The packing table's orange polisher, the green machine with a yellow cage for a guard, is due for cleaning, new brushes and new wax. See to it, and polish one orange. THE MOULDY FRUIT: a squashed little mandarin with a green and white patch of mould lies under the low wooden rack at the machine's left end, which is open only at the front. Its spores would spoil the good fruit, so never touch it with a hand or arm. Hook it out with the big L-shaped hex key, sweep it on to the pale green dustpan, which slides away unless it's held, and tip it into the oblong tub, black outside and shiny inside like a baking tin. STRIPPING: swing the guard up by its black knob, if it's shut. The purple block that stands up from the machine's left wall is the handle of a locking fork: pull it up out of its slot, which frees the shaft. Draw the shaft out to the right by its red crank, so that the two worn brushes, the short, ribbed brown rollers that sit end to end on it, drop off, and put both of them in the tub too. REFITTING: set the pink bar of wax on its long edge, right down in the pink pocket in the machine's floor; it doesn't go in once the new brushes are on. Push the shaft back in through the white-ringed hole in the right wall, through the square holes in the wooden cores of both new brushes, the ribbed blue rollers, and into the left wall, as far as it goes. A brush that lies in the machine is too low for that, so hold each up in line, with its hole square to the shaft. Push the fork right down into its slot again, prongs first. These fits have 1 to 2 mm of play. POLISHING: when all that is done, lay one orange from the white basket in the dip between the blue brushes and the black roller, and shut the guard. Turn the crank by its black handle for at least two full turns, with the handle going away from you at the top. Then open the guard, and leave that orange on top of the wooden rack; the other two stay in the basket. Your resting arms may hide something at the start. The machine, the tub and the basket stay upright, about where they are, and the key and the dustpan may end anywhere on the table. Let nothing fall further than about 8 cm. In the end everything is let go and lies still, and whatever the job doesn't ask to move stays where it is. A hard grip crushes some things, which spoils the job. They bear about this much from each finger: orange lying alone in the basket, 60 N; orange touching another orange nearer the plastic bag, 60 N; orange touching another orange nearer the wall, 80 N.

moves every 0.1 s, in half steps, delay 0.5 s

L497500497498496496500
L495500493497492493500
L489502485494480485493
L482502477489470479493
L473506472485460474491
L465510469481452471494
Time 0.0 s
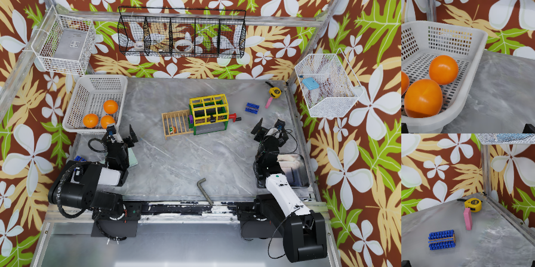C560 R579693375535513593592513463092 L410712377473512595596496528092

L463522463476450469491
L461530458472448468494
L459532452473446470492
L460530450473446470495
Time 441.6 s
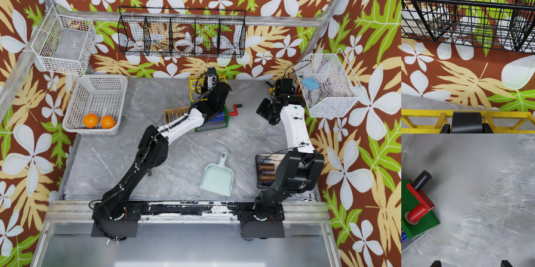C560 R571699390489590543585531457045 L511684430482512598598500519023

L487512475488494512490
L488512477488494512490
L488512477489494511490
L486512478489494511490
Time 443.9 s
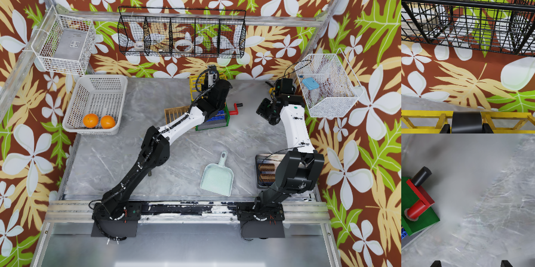C560 R571699390489590543585531457045 L511684433482514597598500518023

L488502512501498502523
L489502511501500502513
L494504507
L501504502
hold
L504490488
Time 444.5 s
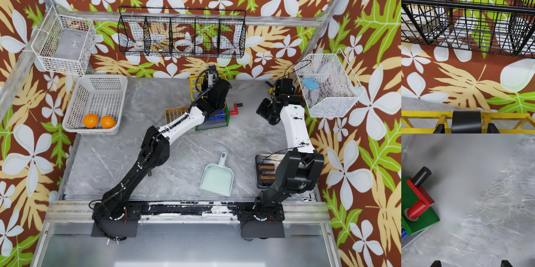C560 R571699390489590543585531457045 L510684434482513598598499519044

L506488474
L509478444
L508446419504500494500
L505414424510498487500
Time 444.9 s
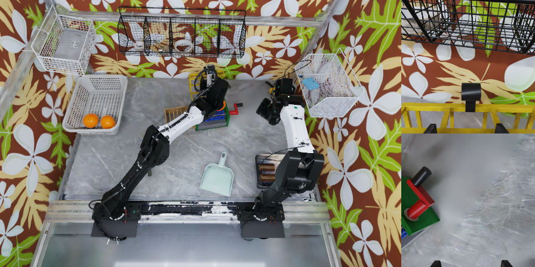C560 R571699390489590543585531457045 L509685435481513597598501519045

L502400417509498479500
L488416414502496478500
L481442432498494484500
L473466429486494486500
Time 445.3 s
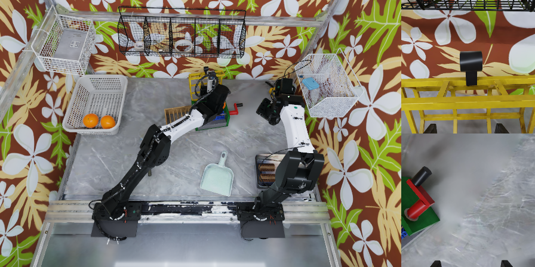C560 R571699390489590543585531457045 L509697430481519596598511517045

L467486425477494486500
L464494428474496489500
L463496422471498488500
L463500416466500486500
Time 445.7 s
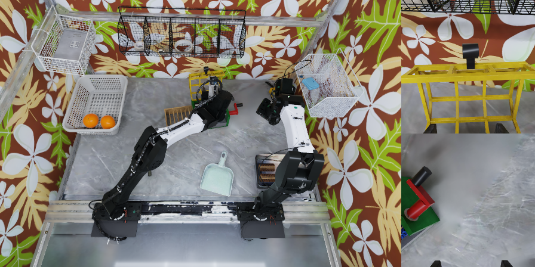C560 R571699390489590543585531457045 L511689419483521596598505516045

L467500421469500487500
L467510421466500486500
L465520421464500487500
L467516431469500489500
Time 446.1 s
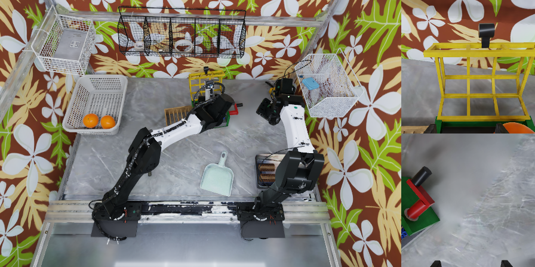C560 R571699390489590543585531457045 L507692411481533592598504519045

L471518445472500490500
L475514456476500488500
L477514464478500490500
L481502471485498491500
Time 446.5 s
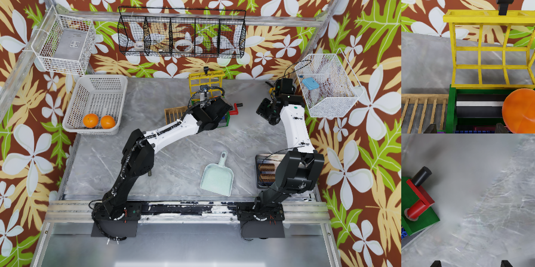C560 R571699390489590543585531457045 L501698400482552584598504518045

L482494477490498491500
L480488484492498490500
L479488487492498492500
L479482491494496492500
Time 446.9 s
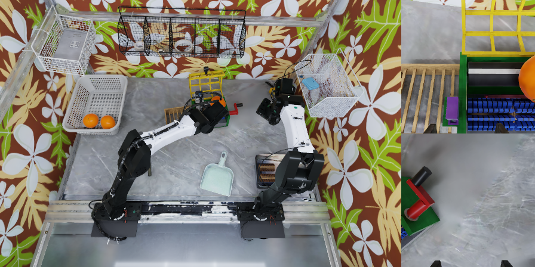C560 R571699390489590543585531457045 L499705395484562577598504517045

L481480491497496493500
L483476490500498494500
L483478490498498494500
L484476492499498492500
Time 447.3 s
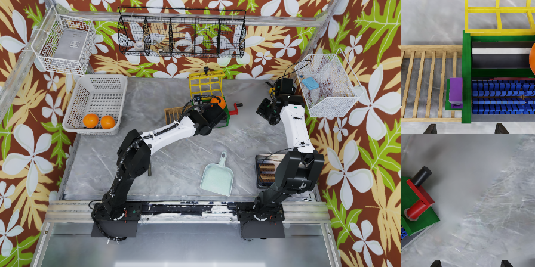C560 R571699390489590543585531457045 L498709392485568572599504517045

L487470495501498491500
L487468495501498493500
L492462497504498494500
L492460497504496494500
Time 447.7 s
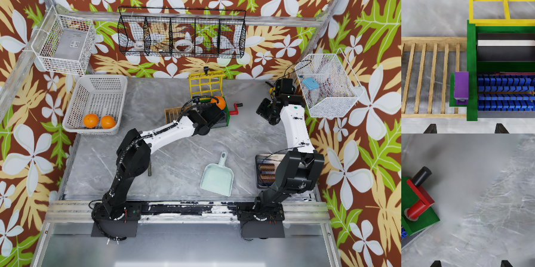C560 R571699390489590543585531457045 L497712391485571569599504517045

L493460499506496493500
L493460499506496493500
L493460499506498493500
L493460499506498493500
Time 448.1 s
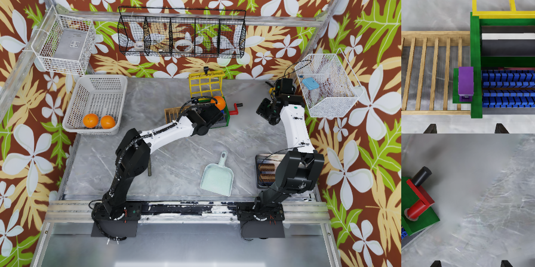C560 R571699390489590543585531457045 L496713391486572567599504516045

L493460499507498495500
L492460497507498495500
L492460497507498495500
L490460498507498495500
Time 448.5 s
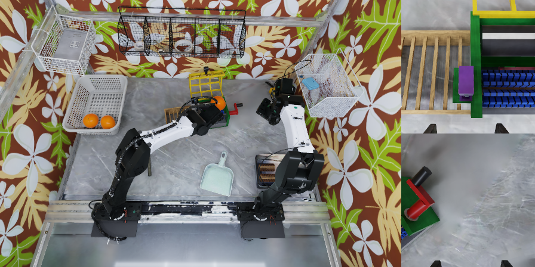C560 R571699390489590543585531457045 L496713391486573567599504517045

L490460498505498496500
L490460498505498496500
L490458498507498495500
L493458499507498495500
L493458499507498495500
L491458499507498495500
L493458499507498495500
L493458499506498493500
L493458499506498493500
L493458499507498495500
L493458499507498495500
L493458499507498495500
L493458499507498495500
L493458499507498495500
L493462499507498495500
L493472499
L494488500
L494502500
L494504500
L494504500
L493512509499498503496
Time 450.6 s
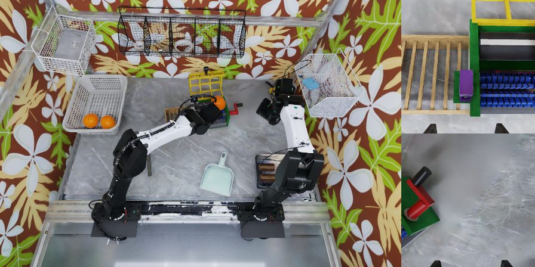C560 R571699390489590543585531457045 L496708391488571569599500517045

L492518518
L491530530
L494540537
L498550542
L503560540498502505500
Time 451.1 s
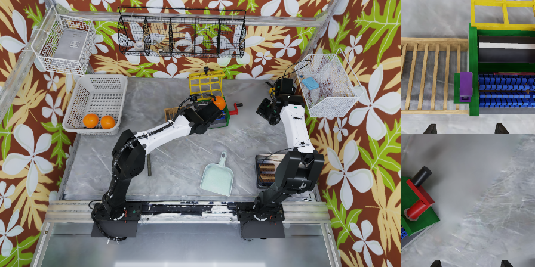C560 R571699390489590543585531457045 L496708391488571569599500517044

L507562532496504506500
L509554527495504504500
L507548523495504504500
L507546523497504503500
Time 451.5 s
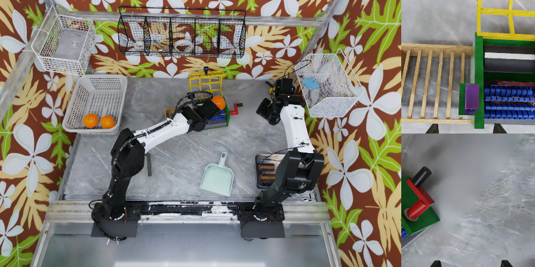C560 R571699390489590543585531457045 L493708395487570570598498519042

L507546523
L508542520
L506544519495502504500
L505546517495502504500
